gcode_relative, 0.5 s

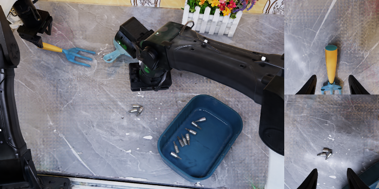R 284 26 127, 27 13 -95, 22 -97 -7, 48. L 492 403 59, 11 -3 -99, 97 -23 11, 55. Camera -118 -4 726, 52 5 -85, 9 -100 -1

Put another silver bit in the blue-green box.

T1 G91 G1 X2.8 Y17.0 Z-53.8 A-2.1 B3.1 C-2.6 S49.3
T2 G91 G1 X0.0 Y0.0 Z0.0 A0.0 B0.0 C0.0 S56.3
